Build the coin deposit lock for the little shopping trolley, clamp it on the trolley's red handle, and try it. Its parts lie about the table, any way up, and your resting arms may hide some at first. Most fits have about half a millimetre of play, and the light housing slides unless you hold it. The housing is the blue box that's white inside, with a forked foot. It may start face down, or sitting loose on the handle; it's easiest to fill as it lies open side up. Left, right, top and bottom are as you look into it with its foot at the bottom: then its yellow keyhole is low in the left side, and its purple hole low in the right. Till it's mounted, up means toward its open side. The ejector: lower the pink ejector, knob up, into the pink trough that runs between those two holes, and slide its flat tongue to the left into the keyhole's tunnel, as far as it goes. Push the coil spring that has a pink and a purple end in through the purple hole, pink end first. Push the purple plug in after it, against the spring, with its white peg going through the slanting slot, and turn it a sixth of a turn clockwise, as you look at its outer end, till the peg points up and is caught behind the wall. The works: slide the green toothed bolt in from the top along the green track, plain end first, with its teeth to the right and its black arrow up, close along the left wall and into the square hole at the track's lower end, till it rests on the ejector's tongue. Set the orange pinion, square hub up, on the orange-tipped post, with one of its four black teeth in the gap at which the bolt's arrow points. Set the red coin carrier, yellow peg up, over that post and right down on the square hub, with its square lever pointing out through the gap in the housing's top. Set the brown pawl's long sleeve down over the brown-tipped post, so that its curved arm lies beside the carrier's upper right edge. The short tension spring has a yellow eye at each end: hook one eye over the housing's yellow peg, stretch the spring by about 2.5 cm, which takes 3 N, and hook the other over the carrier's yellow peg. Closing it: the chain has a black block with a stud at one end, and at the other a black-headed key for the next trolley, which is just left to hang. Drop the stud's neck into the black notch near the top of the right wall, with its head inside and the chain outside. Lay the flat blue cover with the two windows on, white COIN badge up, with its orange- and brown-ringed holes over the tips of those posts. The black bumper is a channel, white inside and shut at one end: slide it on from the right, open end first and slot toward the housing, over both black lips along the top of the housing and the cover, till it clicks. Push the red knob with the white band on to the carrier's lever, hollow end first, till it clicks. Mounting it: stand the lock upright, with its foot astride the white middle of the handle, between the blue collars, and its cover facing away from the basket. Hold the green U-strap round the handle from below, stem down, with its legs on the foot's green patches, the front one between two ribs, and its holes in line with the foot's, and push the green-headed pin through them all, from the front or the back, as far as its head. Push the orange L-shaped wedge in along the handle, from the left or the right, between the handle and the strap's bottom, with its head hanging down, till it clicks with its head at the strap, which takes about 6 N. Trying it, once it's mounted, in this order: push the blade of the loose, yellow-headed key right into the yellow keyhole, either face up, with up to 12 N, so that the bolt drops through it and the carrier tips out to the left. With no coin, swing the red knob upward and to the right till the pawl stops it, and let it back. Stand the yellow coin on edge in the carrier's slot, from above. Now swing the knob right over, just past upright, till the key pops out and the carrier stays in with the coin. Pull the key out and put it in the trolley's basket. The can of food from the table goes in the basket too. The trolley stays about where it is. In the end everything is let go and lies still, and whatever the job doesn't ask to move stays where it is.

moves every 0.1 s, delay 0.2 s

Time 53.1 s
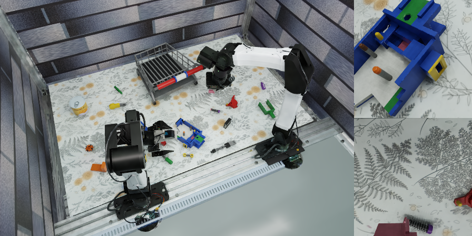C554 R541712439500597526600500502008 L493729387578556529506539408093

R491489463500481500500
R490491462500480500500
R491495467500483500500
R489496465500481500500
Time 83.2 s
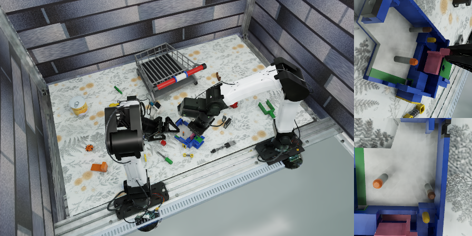C554 R518726395482597516564499577008 L493722389579561507562423485093

R498501501
R497501501
R497500502
R497500501
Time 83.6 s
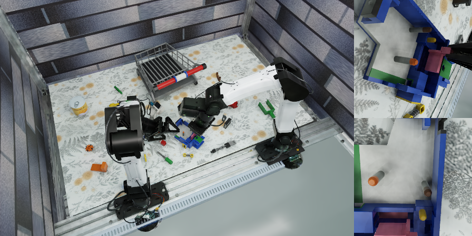C554 R518726395483597515564499577008 L493722389579561507562423485093

R498500501
hold
hold
hold
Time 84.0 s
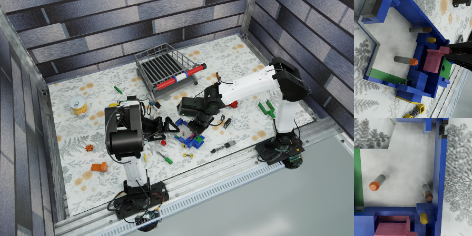C554 R517727395483597515564499577008 L493722389579561507562423485093

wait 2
R501502500501501500500
R503505500502501500500
R503505500
R503506501
R503507502
R502505501
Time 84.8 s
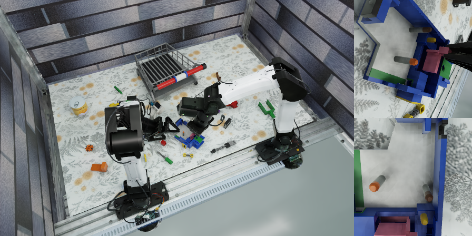C554 R517727395483597515565499576008 L493722389579561507562423485093

R500502500
R499500500503500500500
R497499501
R496498501
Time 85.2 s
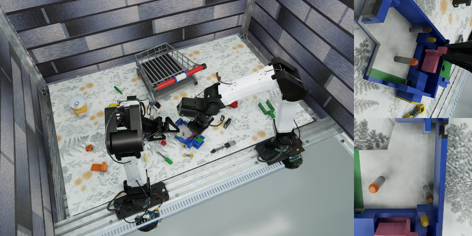C554 R517727395483597515565499576008 L493722389579561507562423485093

R499497500503499502500
R503497499503499503500
R505498498503499502500
R506498498503499502500
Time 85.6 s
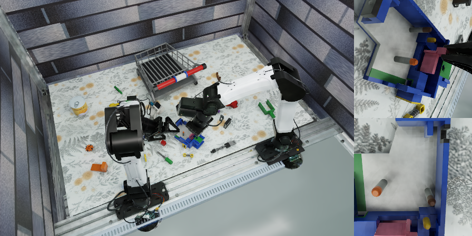C554 R516727395483597515566500576008 L493722389579561507562423485093

R502497501503499502500
R499497504503499502500
R497498506502498502500
R497498506502498502500
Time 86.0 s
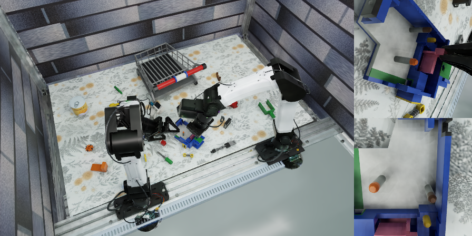C554 R517728395483597515565499576008 L493722389579561507562423485093

R496498505502498502500
R495498505501499502500
R497499502
R498501500
R500502496502499501500
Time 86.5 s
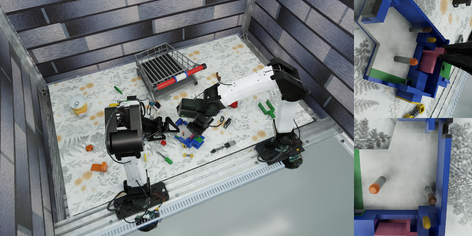C554 R517728396483597515565499576008 L493722389579561507562423485093

R501503496
R504504498
R505505498
R504503500501500499500
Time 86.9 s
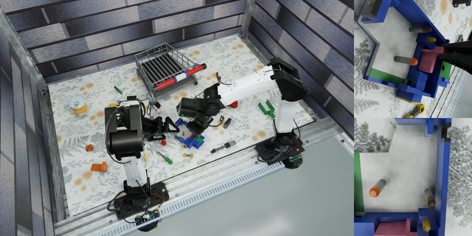C554 R517728396482597515565500576008 L493722389579561507562423485093

R502500502
R502500502
R502500501
hold
hold
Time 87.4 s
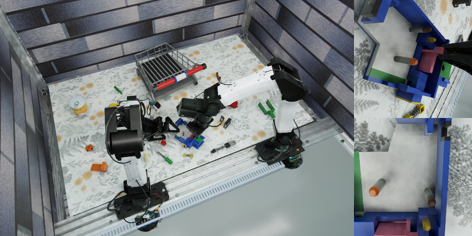C554 R517728395483597515565500576008 L493722389579561507562423485093

hold
R499499500502499501500
R496498499503500502500
R497500499503500502500
R497501497503500503500
R496505498502499502500
R497508500
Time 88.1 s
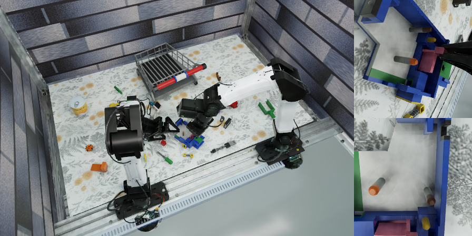C554 R517728395482597516565499576008 L493722389579561507562423485093

R500510501500500500500
R503512501
R500500500
R500500500
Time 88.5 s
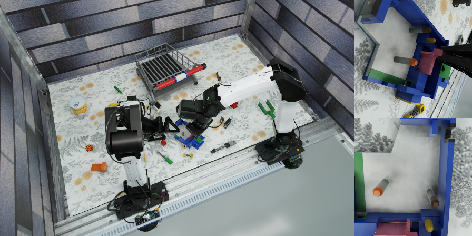C554 R516728395482597517565499576008 L493722389579561507562423485093

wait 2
R502498500
R504495501499501500500
R504495501
R504495500
R503496500
R502495500
R502496500
R502495500
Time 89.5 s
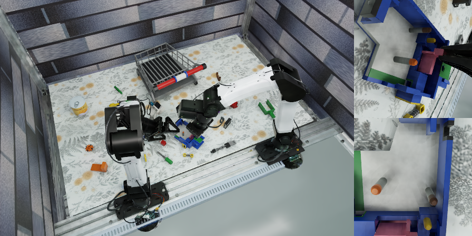C554 R517728395483597517565498576008 L493722389579561507562423485093

R502496500
R501496500
R500496500
R500498500
hold
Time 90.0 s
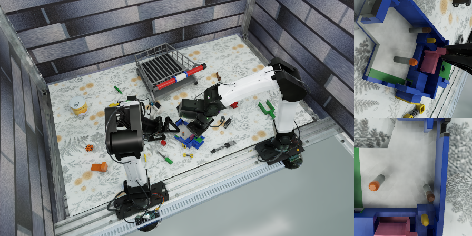C554 R517727395483597516565499576008 L493722389579561507562423485093

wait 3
R500503500
R499504500
R498504500500500501500
R498503500500501502500
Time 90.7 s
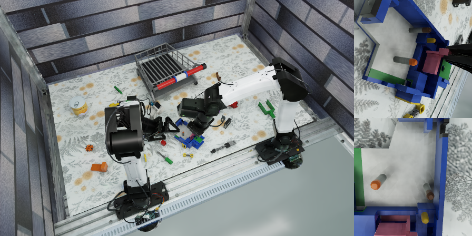C554 R517727395482597516565499576008 L493722389579561507562423485093

R498503501501499501500
R499503502501498501500
R499502504
R500503504
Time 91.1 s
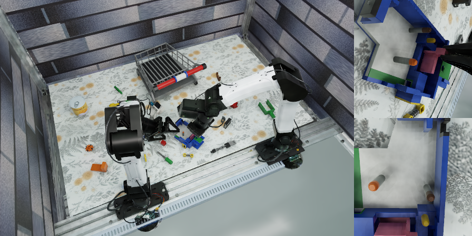C554 R517728395482597516565500576008 L493722389579561507562423485093

R501501501501498499500
R501500497
R502499495502499499500
R502498495
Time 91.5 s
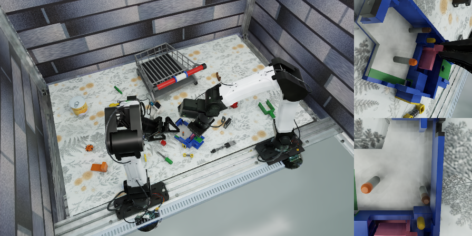C554 R518728396482597516565500576008 L493722389579561507562423485093

R503498496
R501499498
R498500501502499499500
R496501503502498498500
R494501504502498498500
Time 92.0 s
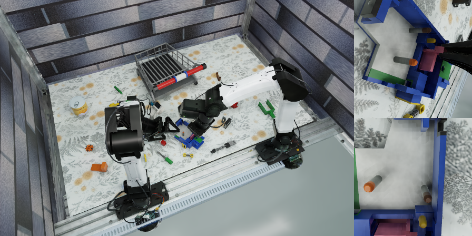C554 R518728395482597516566500575008 L493722389579561507562423485093

R492501504502498499500
R491503502502498499500
R496504500
R498504499502499500500
R499503497
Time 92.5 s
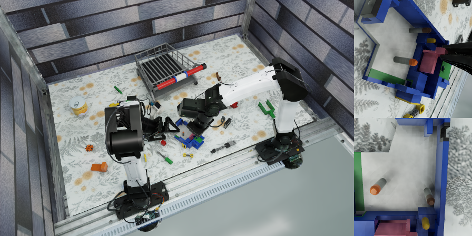C554 R517728395481597516565500576008 L493722389579561507562423485093

R500503496
R501501500501500499500
R501500502500501499500
hold
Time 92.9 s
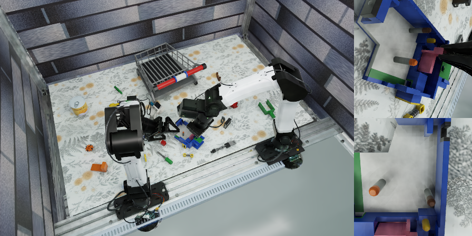C554 R517728395481597516566500575008 L493722389579561507562423485093

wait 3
R500501499501499499500
R500501498503498499500
R500503496503499500500
R501504497
R501507498
R501510500502499499500
R501513501
R502515502502498497500
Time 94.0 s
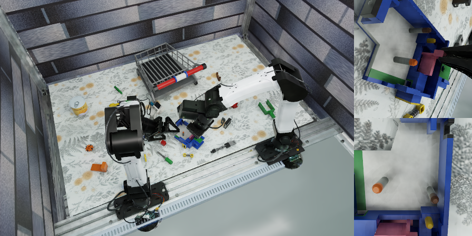C554 R517728394481597517566500575008 L493722389579561507562423485093

R500500500500500500500
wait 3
R501498501
R502495503500500499500
R502495502
R501496501
R499496501
R499496501
R499496501
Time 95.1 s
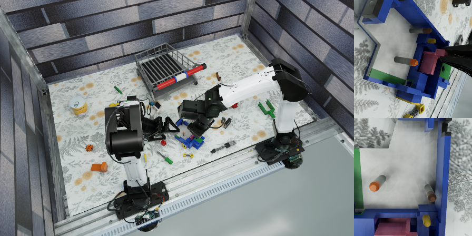C554 R518728394482597517566499575008 L493722389579561507562423485093

R499496501
R499496501
R499496501
R498497501
R498498500
R498499500
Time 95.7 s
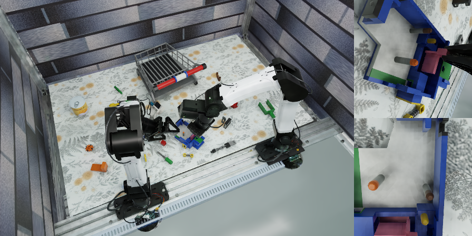C554 R518727395482597517566499575008 L493722389579561507562423485093

hold
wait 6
R500503500500501500500
R502505499501502500500
R503506499
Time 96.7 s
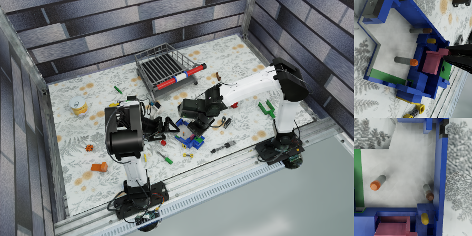C554 R517727395482597517565499576008 L493722389579561507562423485093

R504507499
R506508500501502499500
R504509502501502497500
R502509503501501497500
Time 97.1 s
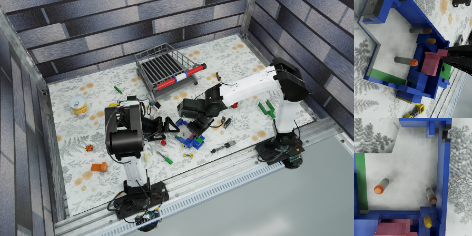C554 R517727395480597517566500575008 L493722389579561507562423485093

R500509503501500497500
R499509502501500497500
R498509503501500497500
R501509501501501497500
R504508498501501497500
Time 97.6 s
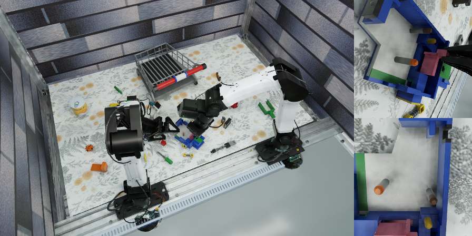C554 R516727395480596517566500575008 L493722389579561507562423485093

R507508495501501497500
R507508495501502497500
R508508496501502497500
R508508495
R508509498501500497500
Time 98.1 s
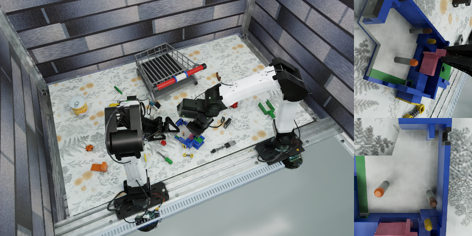C554 R516727395480596517567501575008 L493722389579561507562423485093

R508510502500499497500
R508510503500499497500
R508509502500499497500
R507509502
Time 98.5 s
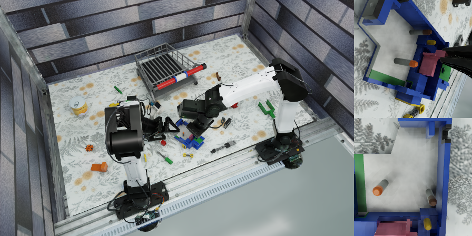C554 R517728395480597517566500575008 L493722389579561507562423485093

R507510499499500497500
R506511495500501496500
R506511495500501496500
R505511495500501496500
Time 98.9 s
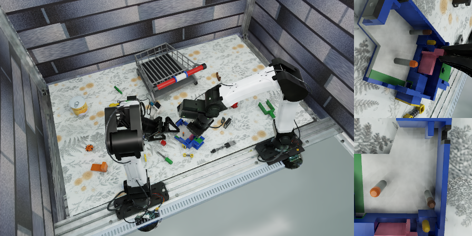C554 R517728395480597517566501575008 L493722389579561507562423485093

R505512496500501496500
R504509498501501496500
R504506499501501497500
R504504501
R503501502501500498500
R503501502
R503502501
R503502500
R503502499
R503502499
R503502500
R503502501
R502501501
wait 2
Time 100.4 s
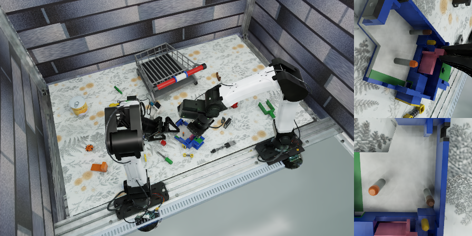C554 R517728395481597517566500575008 L493722389579561507562423485093

hold
R501502501
hold
hold
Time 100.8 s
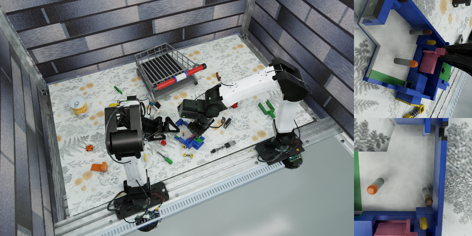C554 R517728395481597517566499575008 L493722389579561507562423485093

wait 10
R500503499
R501504497501499500500
R500505495
R500506492
R501509492
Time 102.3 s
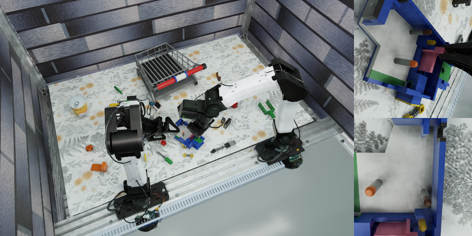C554 R517728395481596518566498575008 L493722389579561507562423485093

R503511493
R504512495
R500500500500500500500
hold
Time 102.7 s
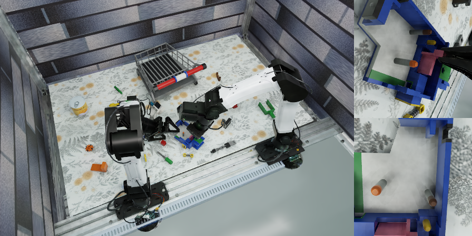C554 R517728395480596521565497576008 L493722389579561507562423485093

R500499499
R500500499
R502499500
R503498500498502500500
R504499498496504500500
R506500496493505499500
R506503496494503499500
R506506496496502498500
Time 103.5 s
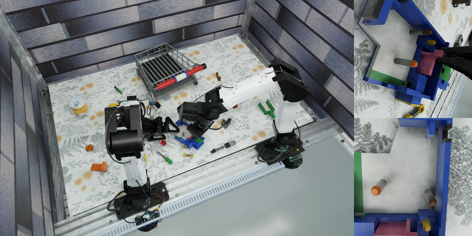C554 R517728395480596520566498575008 L493722389579561507562423485093

R506509497498500497500
R506510497498500497500
R505507496497500498500
R503504494497500499500
R503504494497500499500
R503504495497500499500
R504504496497500499500
R504504496497500499500
R504504495497500499500
R504504495497500499500
R503504496497500499500
R504504497
R502500497497501500500
R501496497496502501500
R500494497496503501500
R500493497495503501500
R502494495496502501500
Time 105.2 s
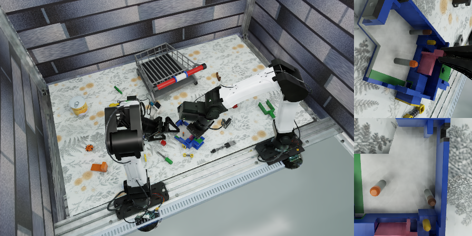C554 R517728395480596520567499574008 L493722389579561507562423485093

R504496493497500500500
R506498492
R507499492
R507499493
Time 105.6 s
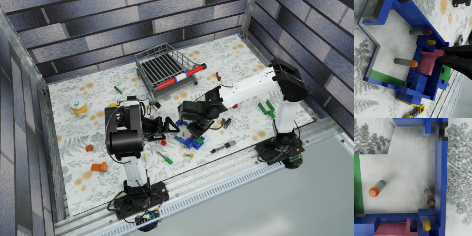C554 R517728395480596519568500573008 L493722389579561507562423485093

R507499492
R507500494
R507501496499499498500
R507501496499499498500
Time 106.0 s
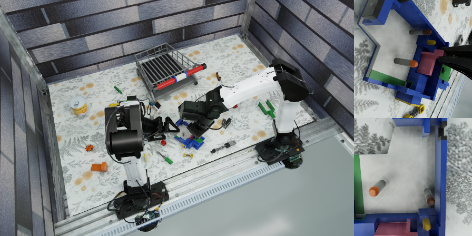C554 R517728394479596519569501573008 L493722389579561507562423485093

R507501495499499498500
R507501495498499498500
R507501495498498498500
R506501495498499497500
R505500496
R504500496
R504500497
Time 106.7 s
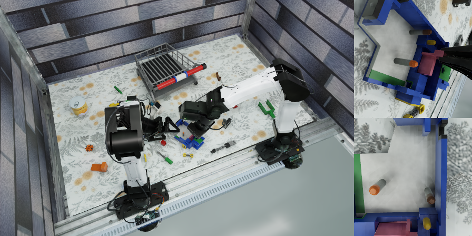C554 R517728394479596519569501573008 L493722389579561507562423485093

R503500497
R501500500
R496498503
R494498504502500503500
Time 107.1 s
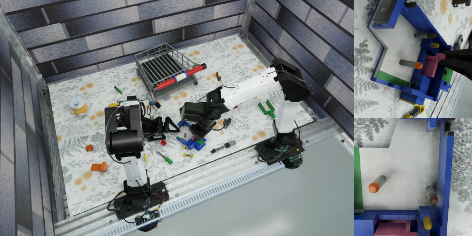C554 R520729392483597515568500574008 L493722389579561507562423485093

R493497504502500503500
R494498504502500503500
R494498504502500503500
R494498503502500503500
R495498503502500503500
R495498503
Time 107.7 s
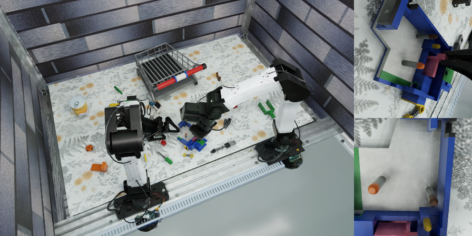C554 R520729392483597515568500574008 L493722389579561507562423485093

R496498503
R498499502
R500499502
hold
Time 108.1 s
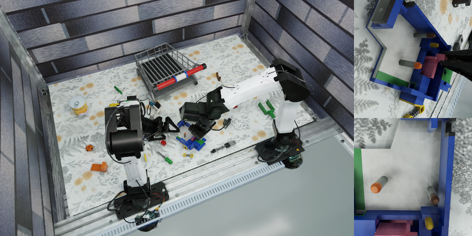C554 R518728393481597516568501574008 L493722389579561507562423485093

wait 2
R502502500500501499500
R503505499501501498500
R503505499
R502507499
R501508498500502499500
